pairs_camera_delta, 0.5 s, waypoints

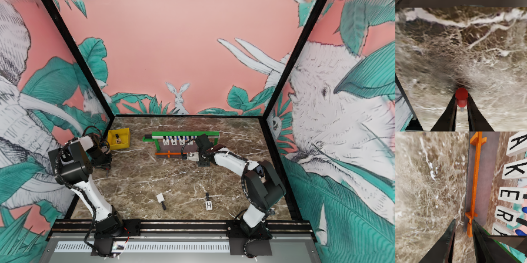R 8 149 904, -28 23 93, -3 -97 23, 29. L -533 215 950, 1 69 73, 97 -17 15, 18. Camera 897, 1 -63 -78

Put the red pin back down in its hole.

R: position x=+14 y=-9 z=-13 rotation rx=+2.1 ry=-0.1 rz=+1.0 | L: rotation rx=-0.1 ry=+0.1 rz=+0.0 grip=-18
